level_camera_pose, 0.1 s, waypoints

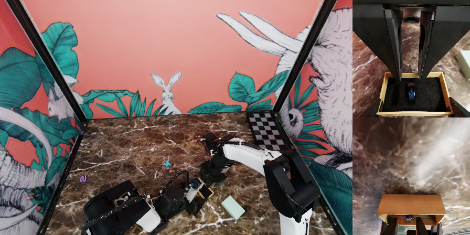R 100 762 342, -28 94 -20, 59 0 -81, 20. L 73 780 316, 73 41 54, 59 0 -80, 75. Camera 804, -2 72 70, 100 3 0
R525691336472594480559500419020 L518695329573541554559500420075

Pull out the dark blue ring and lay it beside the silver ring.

R523693334470593478558499419020 L518695329573541555560500420074
